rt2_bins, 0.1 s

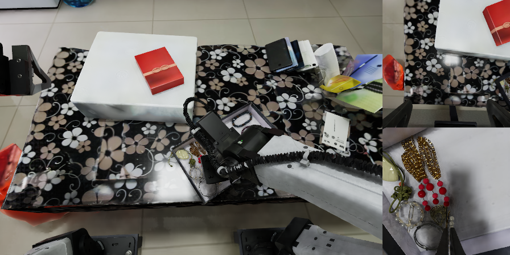R 189 -85 42, 16 5 -99, 18 -98 -2, 3. L 273 280 313, 45 1 -89, 4 -100 1, 94. Camera 52 0 566, 46 -3 -89, -4 -100 2

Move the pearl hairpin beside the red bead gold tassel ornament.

0 128 128 128 128 128 128 255 128 128 128 128 128 128 0
